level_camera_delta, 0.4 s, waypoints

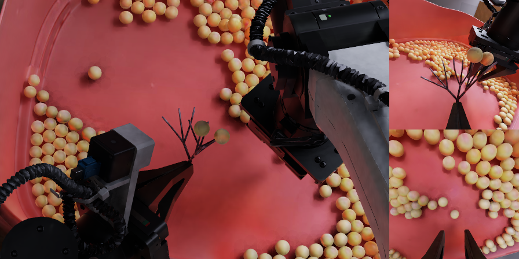R 82 745 218, -6 100 0, 69 4 -72, 24. L -23 715 183, 69 26 68, 72 -29 -63, 0. Camera 792, -1 95 30, 100 1 0

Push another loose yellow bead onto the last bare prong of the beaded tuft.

R500533503500499493499 L500500500
